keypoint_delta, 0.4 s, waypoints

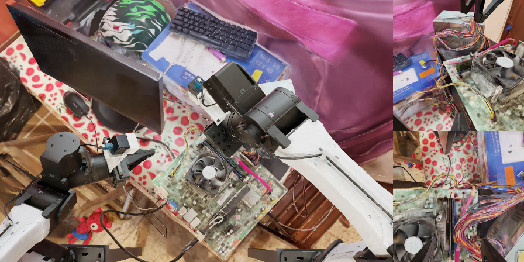R 52 670 219, -23 95 23, 71 0 70, 49. L -105 724 183, 88 32 34, 37 -1 -93, 0. Camera 1207, 0 95 31, 100 0 0

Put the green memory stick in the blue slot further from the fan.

done
